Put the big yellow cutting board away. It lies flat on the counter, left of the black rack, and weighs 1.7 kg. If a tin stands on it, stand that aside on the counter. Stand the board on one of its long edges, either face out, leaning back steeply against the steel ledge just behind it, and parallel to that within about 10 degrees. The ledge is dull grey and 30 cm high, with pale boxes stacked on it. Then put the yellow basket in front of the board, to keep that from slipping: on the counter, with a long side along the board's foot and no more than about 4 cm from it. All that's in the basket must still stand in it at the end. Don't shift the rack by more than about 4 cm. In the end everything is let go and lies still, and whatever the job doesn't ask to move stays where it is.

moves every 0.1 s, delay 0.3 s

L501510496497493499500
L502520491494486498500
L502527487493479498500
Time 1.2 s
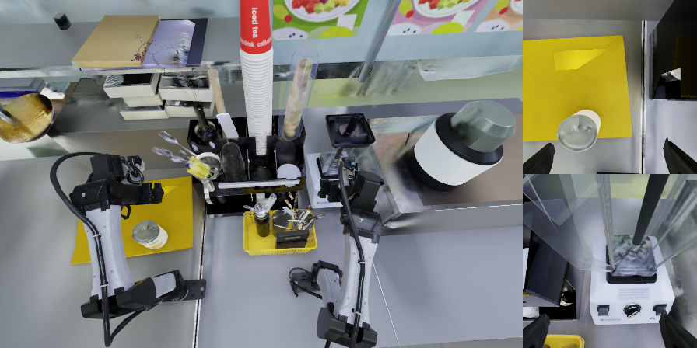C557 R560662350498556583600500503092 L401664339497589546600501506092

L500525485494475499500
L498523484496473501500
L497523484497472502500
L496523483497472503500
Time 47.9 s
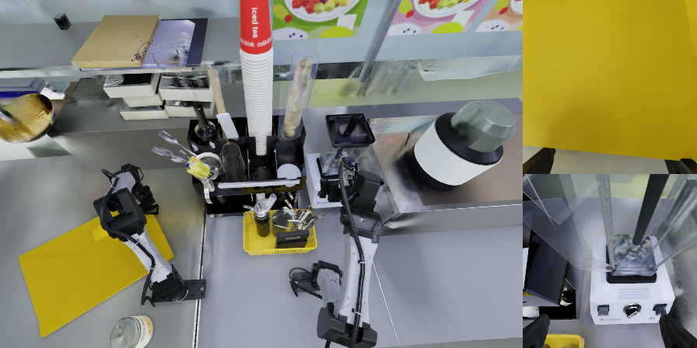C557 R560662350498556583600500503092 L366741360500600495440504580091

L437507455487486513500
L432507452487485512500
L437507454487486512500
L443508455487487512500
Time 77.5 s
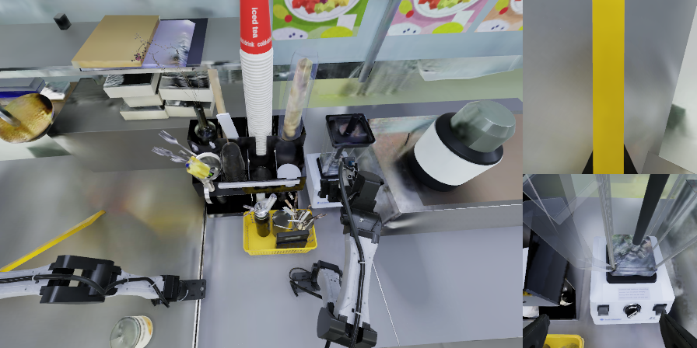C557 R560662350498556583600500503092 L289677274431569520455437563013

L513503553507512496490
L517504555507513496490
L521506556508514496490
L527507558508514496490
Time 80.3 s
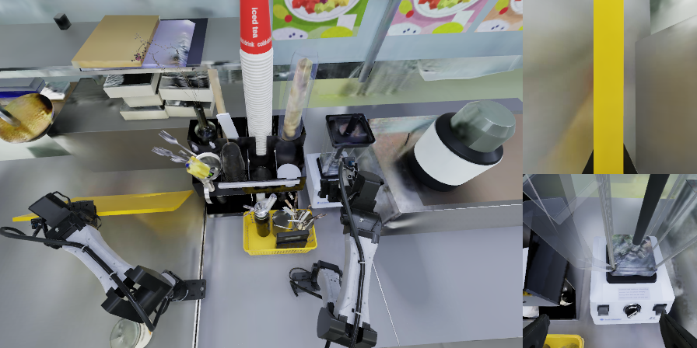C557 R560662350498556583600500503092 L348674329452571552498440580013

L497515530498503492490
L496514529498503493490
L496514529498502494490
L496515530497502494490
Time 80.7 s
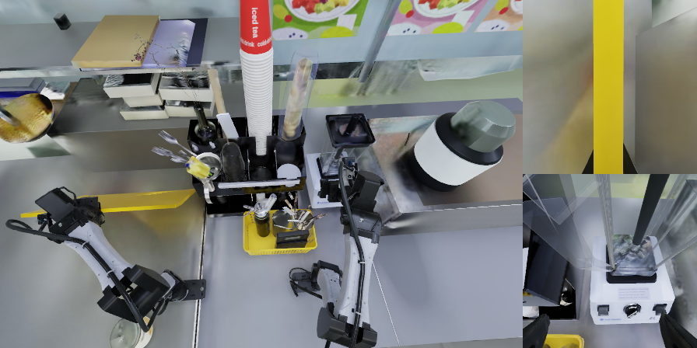C557 R560662350498556583600500503092 L349676332454573551497441581013

L495515528497502494490
L494515525497502494490
L494515522497501494490
L494516521497501494490
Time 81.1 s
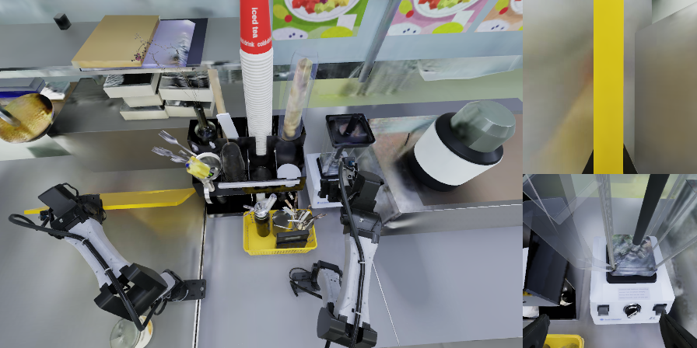C557 R560662350498556583600500503092 L350676334456573551498442581013

L494516521498501494490
L495516520498501494490
L495517517498500494490
L496517512498499494490
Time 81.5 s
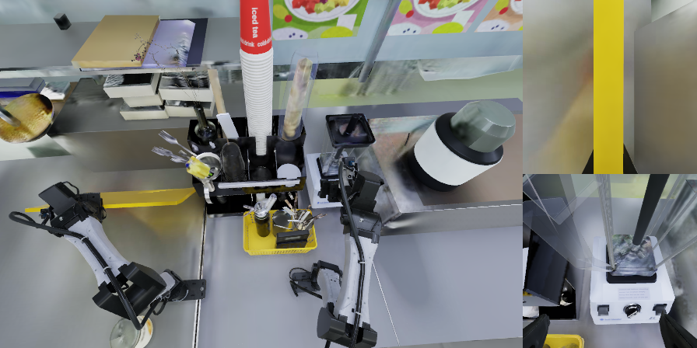C557 R560662350498556583600500503092 L350676335456574551498442581013

L497517508498499495490
L498516503498498495490
L499516500498498495490
L500515498498498495490
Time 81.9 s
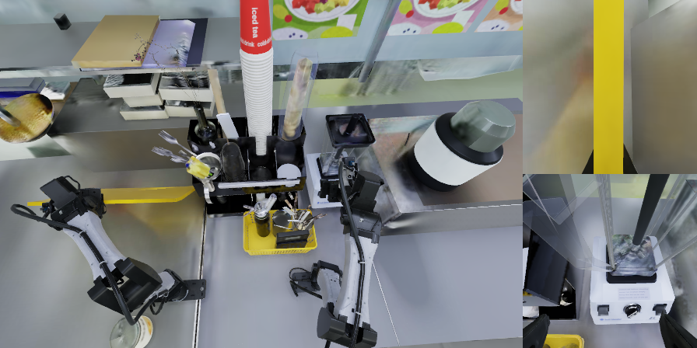C557 R560662350498556583600500503092 L349676340457574552500442582013

L501515497498498495490
L501514497498498495490
L501514497497498495490
L501514497498498495490
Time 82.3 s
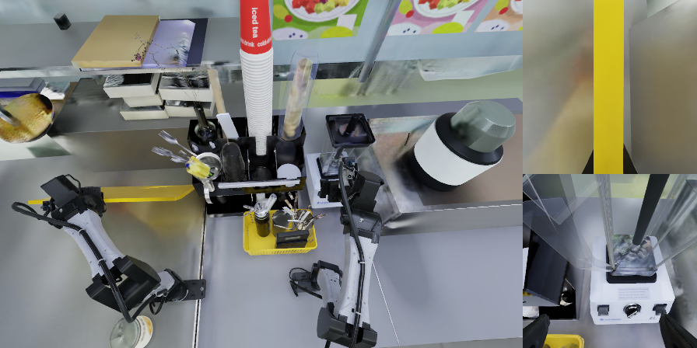C557 R560662350498556583600500503092 L348676341457573553500442581013

L501513497498498495490
L502513497498498496490
L503512498498499496490
L503513497498499496490
L503512497498499496490
L503512497498499496490
L503512498498499496490
L503511498498499496490
L503511498498499496490
L503511498498500497490
L503510498498500497490
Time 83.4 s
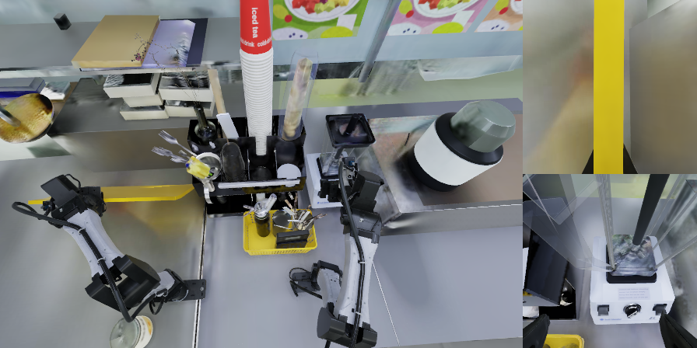C557 R560662350498556583600500503092 L348676341457574553499442581013

L503508499498501497490
L502505499
L501504500
L502503500
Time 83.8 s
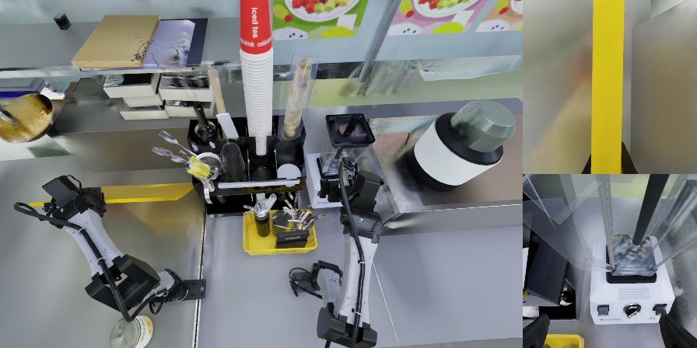C557 R560662350498556583600500503092 L348678341458574552497442581013

L501503500
L501503500
L501502500
hold
L501504500497501499490
L502507501496500498490
L503508505491500497490
L505509509486501495490
L505509514482501494490
L506512516479501493490
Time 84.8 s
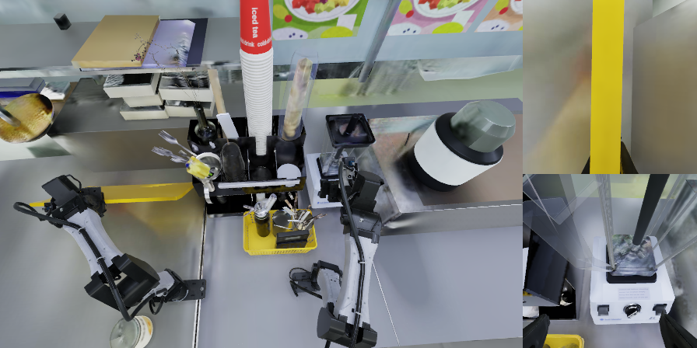C557 R560662350498556583600500503092 L348678341458575551496443582013

L506513520479501493490
L506514522479501493490
L504515522481501494509
L503515523483501495500
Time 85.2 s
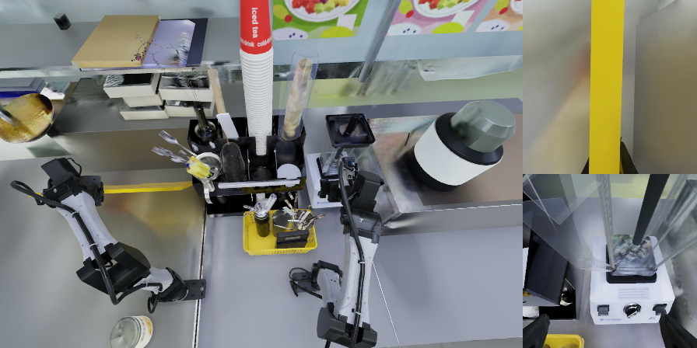C557 R560662350498556583600500503092 L348672350460582541496454589014

L502514522485501495514
L500512528489501496500
L498507531498500500508
L497495537509501505500
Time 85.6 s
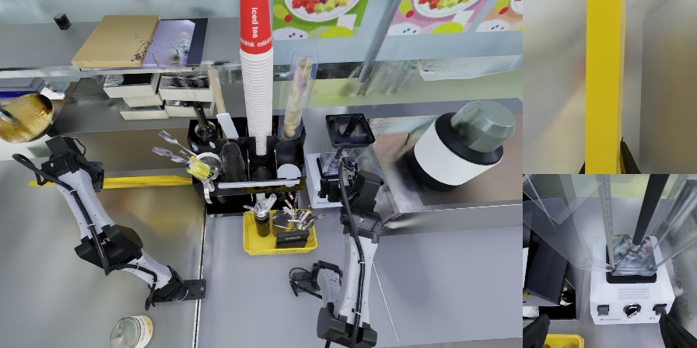C557 R560662350498556583600500503092 L348671354463589528495468595019

L500488532512501505506
L500500500500500500500
L500500500
L500494502
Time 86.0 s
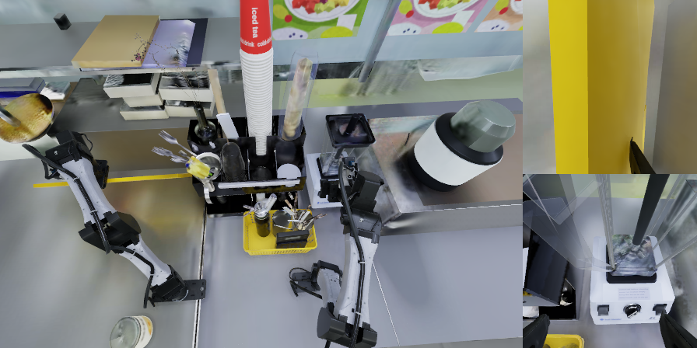C557 R560662350498556583600500503092 L348676356468593516493481598033

L500491506504501503500
L500491506505501503500
L500491506505501503500
L500494504503500502500
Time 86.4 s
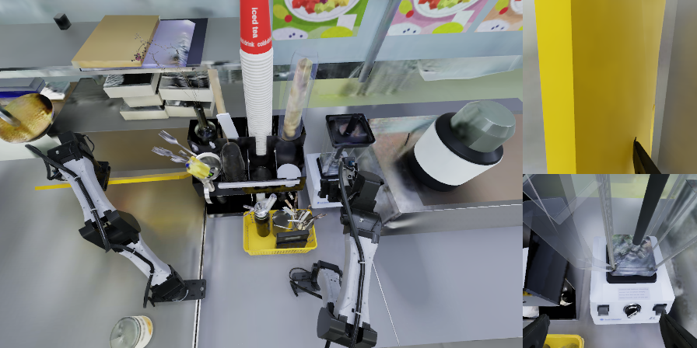C557 R560662350498556583600500503092 L348678356470595513492484598039

L501498501500500500500
L500500499
hold
hold
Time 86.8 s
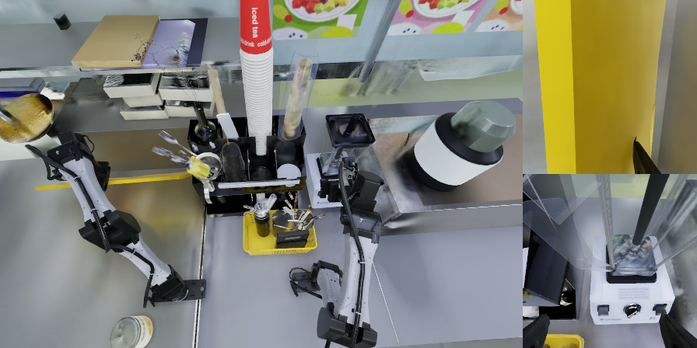C557 R560662350498556583600500503092 L348679356470595513492484598039

hold
hold
hold
hold
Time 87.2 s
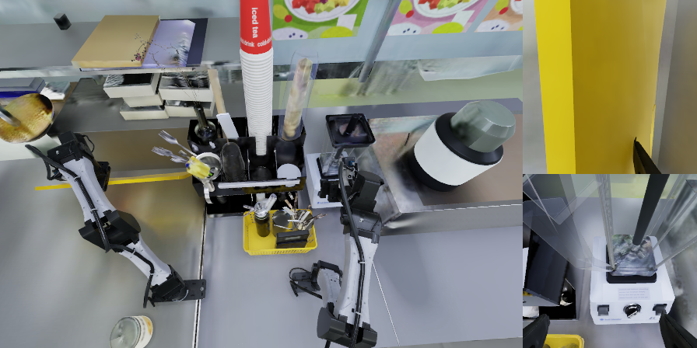C557 R560662350498556583600500503092 L348679356470595513492484598039

hold
L499498501504500502492
L499497501509500504492
L498495502514499506485
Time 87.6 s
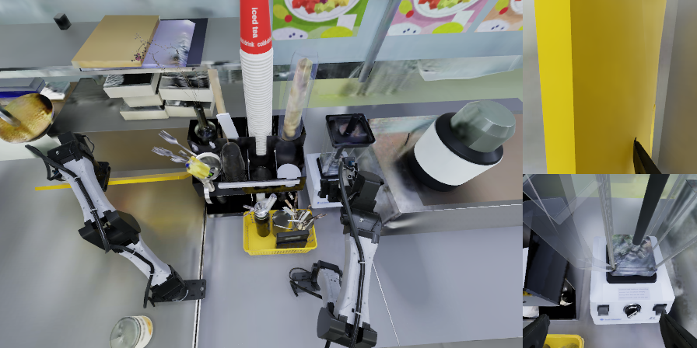C557 R560662350498556583600500503092 L349679356470595513492484598039

L497493502517499508486
L496492502519499509483
L498493500518499509488
L497491500516499509475
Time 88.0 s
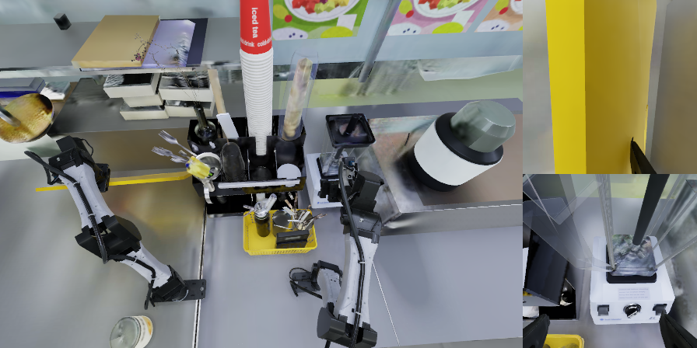C557 R560662350498556583600500503092 L348679356467591524492472596031

L497492498513498508479
L493485490508497509485
L489477483504496511488
L485464478504494514488
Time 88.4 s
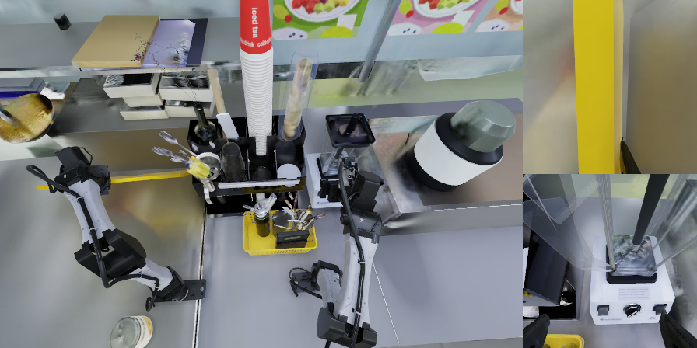C557 R560662350498556583600500503092 L348677359461580546494448585015

L482453472505493517488
L481448464504493519490
L481442457504492520490
L482442460504492520490
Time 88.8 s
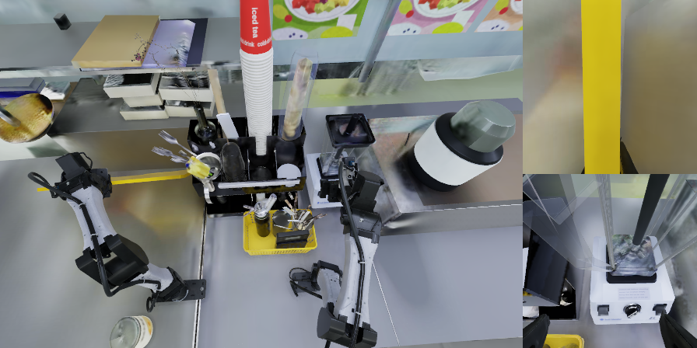C557 R560662350498556583600500503092 L348678358460577550494444582013

L483442460503492520490
L486444459503494520490
L487444460502494520490
L488444461502495520490
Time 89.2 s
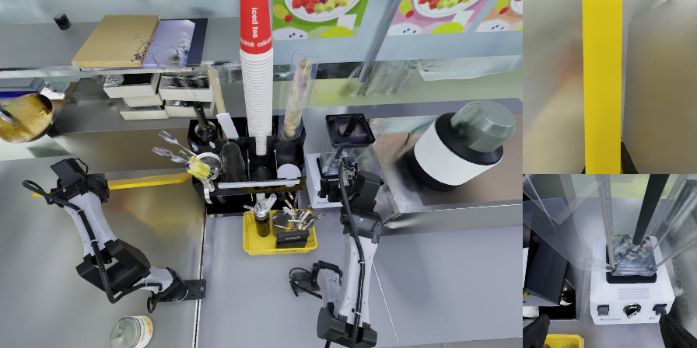C557 R560662350498556583600500503092 L347678353460577549493444582013

L489450470502496519490
L491456476501498517490
L494463482500500514490
L496469485499501512490
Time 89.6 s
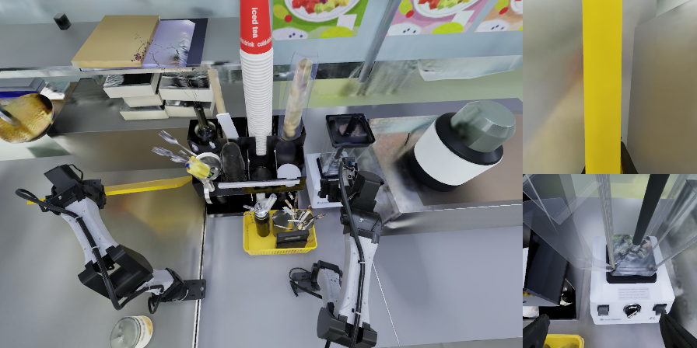C557 R560662350498556583600500503092 L347677346459578548492444583013

L498474486498501511490
L498476487498502510490
L499479488498502509490
L500481489497503508490
L502484489497503507490
L503486490497504507490
L504489490496504506490
L505491490496504505490
L504491491496504505514
L504491490496504505500
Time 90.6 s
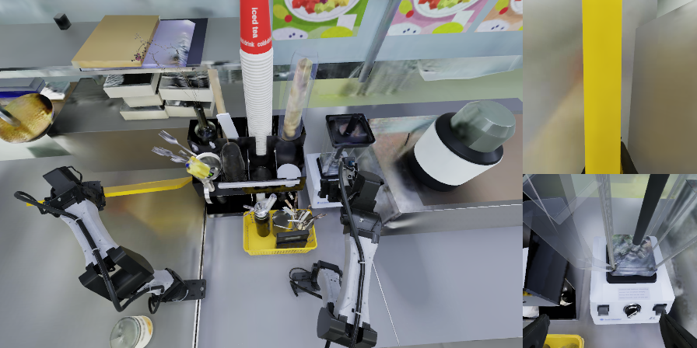C557 R560662350498556583600500503092 L347677345459577548491444583013

L503489492497504505500
L494468506506504510489
L494464509507504511488
L495465508507504511490
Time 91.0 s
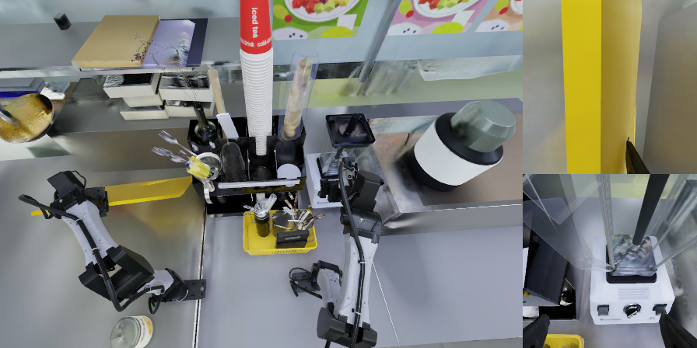C557 R560662350498556583600500503092 L349684339463585538488455589027

L497473501502503509494
L497475500502503509494
L497476499502503509495
L497480498501501507505
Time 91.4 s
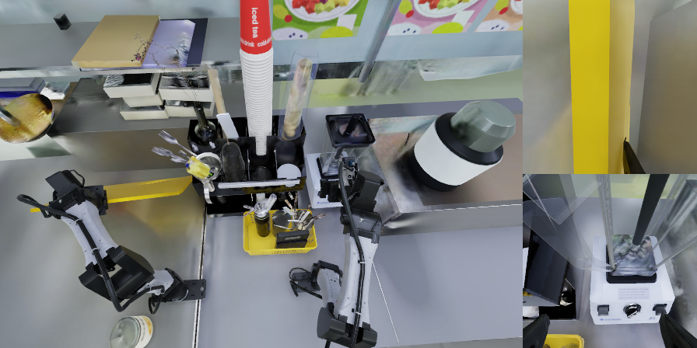C557 R560662350498556583600500503092 L349682342463582543490450586021

L498483497502500506500
L497485497502498504500
L497489497502497503500
L497492498502497502500
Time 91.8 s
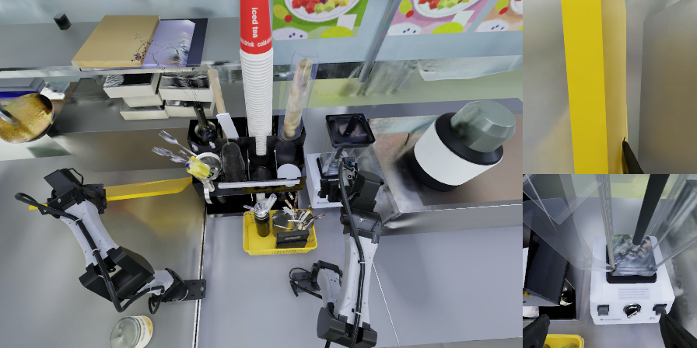C557 R560662350498556583600500503092 L349679343461580545496450586019

L497494499502497501500
L497495499502497501500
L497496500502497501500
L497496500
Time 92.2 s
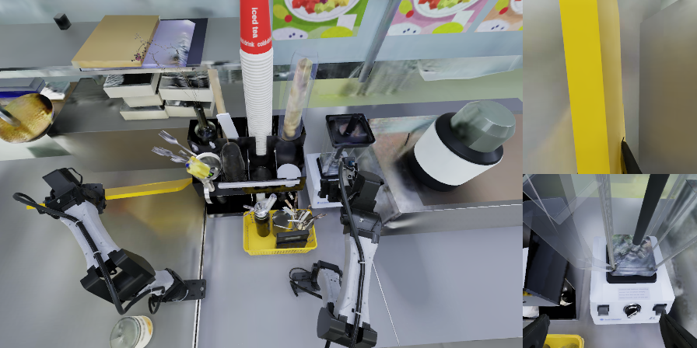C557 R560662350498556583600500503092 L349677342460579545498450586018

L498498501
L500503503
L503511506501501495500
L504514507500502494514
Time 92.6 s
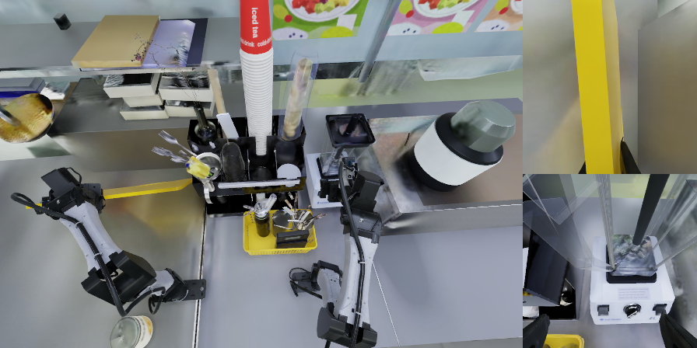C557 R560662350498556583600500503092 L348674341455577545498449586016

L503514507500502494500
L502514506500502494492
L502514505499502495486
L504512506499503495493
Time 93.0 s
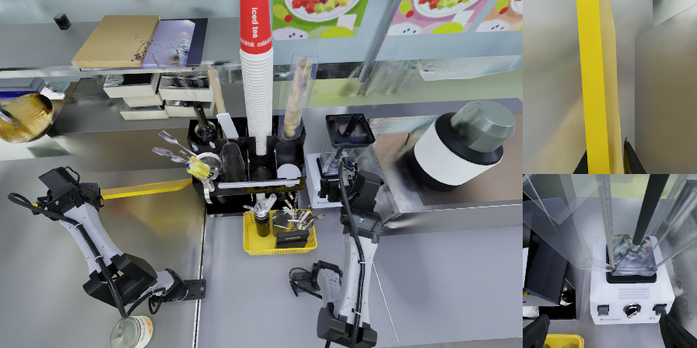C557 R560662350498556583600500503092 L347672341453576545497448585030

L505509505500503496500
L505506503500503497500
L505503502
L504503501
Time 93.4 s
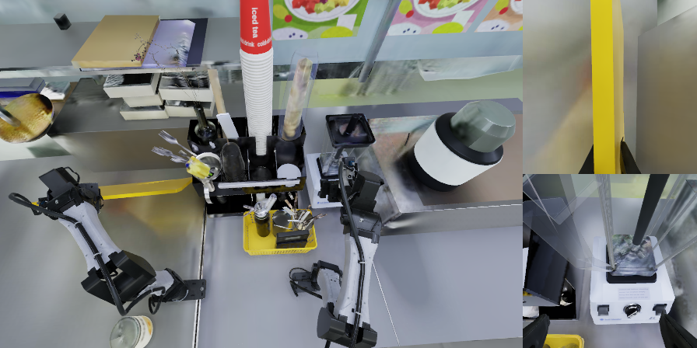C557 R560662350498556583600500503092 L346675341455577544495449586017

L503503500
L502502500
L502502499
L502502499
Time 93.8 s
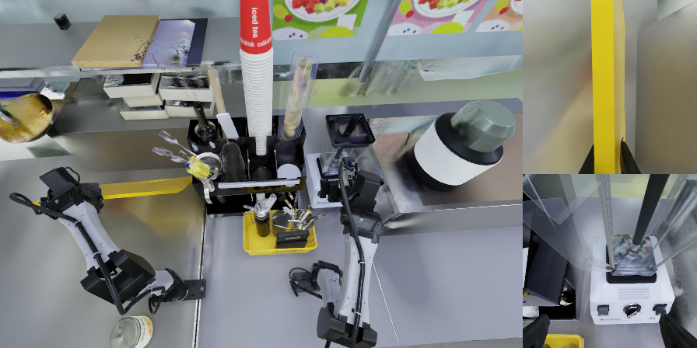C557 R560662350498556583600500503092 L347675342457578545496448585017

L501502500
L501502500503499499490
L501502500507498498490
L500497497508498500485
L498497489505498502488
